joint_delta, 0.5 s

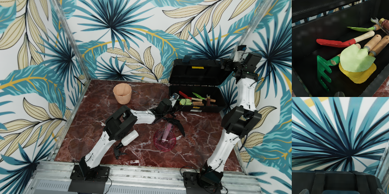R joints -22 129 139 -22 -25 -6, 627 -481 358, 97 5 -23, 6 -100 1, 71. L joints -50 135 91 26 -9 -2, 443 -178 105, 72 -62 -31, -65 -76 0, 0. Camera -101 20 817, 64 1 -77, 6 -100 3

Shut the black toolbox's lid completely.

R505521520475514505429 L501505486515501501500
